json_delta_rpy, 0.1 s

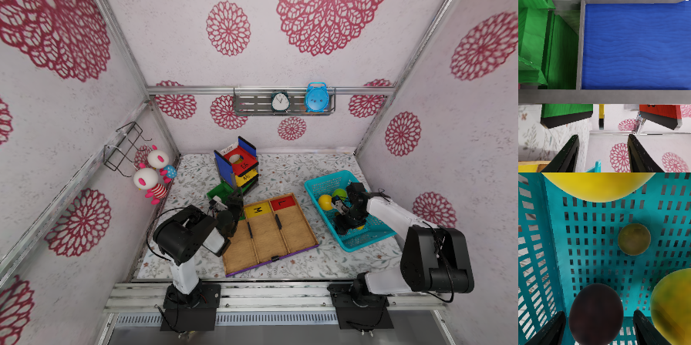R 247 -317 45, 3 -1 -100, 34 -94 1, 66. L 374 146 130, 98 -20 -1, 1 -1 100, 50. Camera -61 61 800, 64 0 -77, -1 -100 0

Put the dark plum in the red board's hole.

{"right": {"position": {"x": 0.5, "y": -0.4, "z": 0.3}, "grip": 0.71}}
